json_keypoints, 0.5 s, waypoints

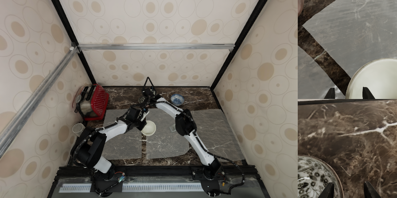R 539 28 58, 69 -6 -72, -9 -100 0, 37. L 319 97 67, 45 -44 -78, -66 -75 4, 36. Camera -124 64 881, 63 -1 -77, -1 -100 0
{"right": {"points": [456.5, 34.6, 144.6, 541.5, 56.0, 57.8, 536.5, -0.6, 57.5]}, "left": {"points": [265.4, 149.3, 161.0, 300.2, 75.6, 68.6, 337.4, 117.4, 66.2]}}

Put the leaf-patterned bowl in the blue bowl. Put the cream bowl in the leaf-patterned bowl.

{"right": {"points": [456.6, 37.7, 145.0, 541.2, 60.3, 59.0, 537.8, 8.5, 57.7]}, "left": {"points": [262.4, 151.3, 155.5, 300.4, 81.0, 62.5, 333.2, 120.1, 60.3]}}
